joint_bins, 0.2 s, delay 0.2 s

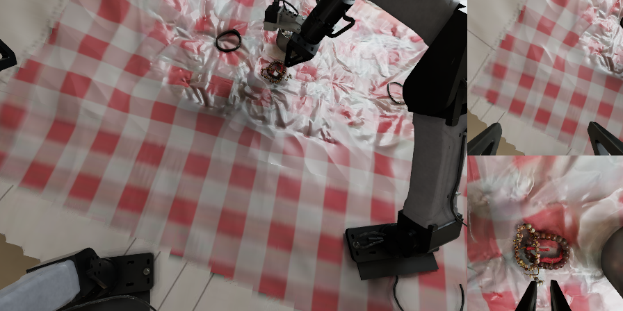R joints 13 138 124 -70 -15 -44, 467 -151 52, 3 27 -96, 85 -52 -12, 16. L joints 11 77 100 -84 6 10, 277 351 309, 48 1 -88, 0 -100 -1, 92. Camera 48 73 547, 32 -9 -94, -11 -99 6

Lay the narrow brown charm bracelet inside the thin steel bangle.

128 128 129 127 129 127 42 128 128 128 128 128 128 255
